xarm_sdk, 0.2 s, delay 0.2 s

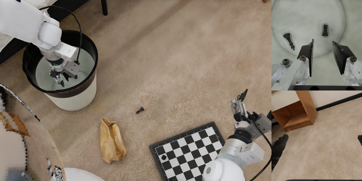R 669 -69 315, 96 23 -16, 16 -92 -37, 101. L 313 523 110, -6 -4 -100, -92 -38 7, 30. Camera 122 -76 1142, 32 32 -89, 71 -70 0
right.set_servo_cartesian([669.1, -68.8, 315.0, -113.2, -66.4, -55.3])
right.set_gripper_position(850)
left.set_servo_cartesian([312.5, 523.0, 109.9, 176.0, -0.6, -67.8])
left.set_gripper_position(250)

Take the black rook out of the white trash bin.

left.set_servo_cartesian([298.9, 519.1, 51.7, 175.7, 0.0, -70.4])
left.set_gripper_position(259)
